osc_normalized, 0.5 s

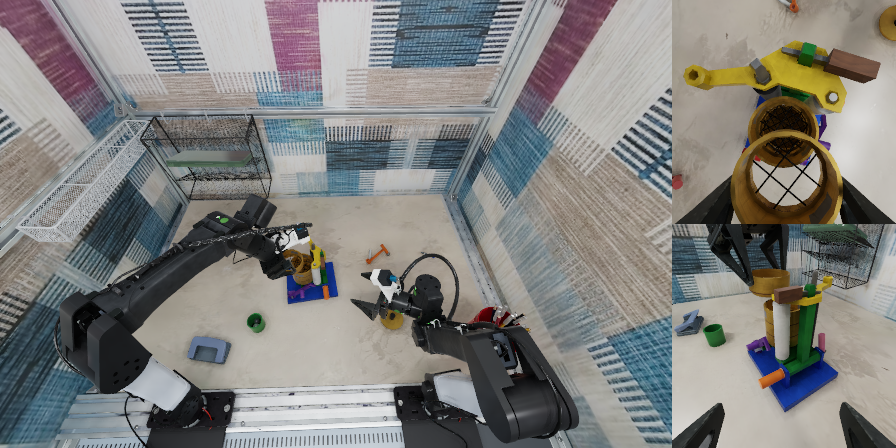R 256 -129 128, 42 89 -14, 90 -43 -2, 82. L 320 70 177, 18 -42 -89, -92 -39 0, 70. Camera -45 -60 794, 62 -1 -78, -3 -100 -1

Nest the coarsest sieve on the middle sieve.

[0.000, 0.000, 0.000, 0.000, 0.000, 0.000, -0.80, 0.010, -0.037, -0.089, 0.005, 0.005, -0.008, 0.36]
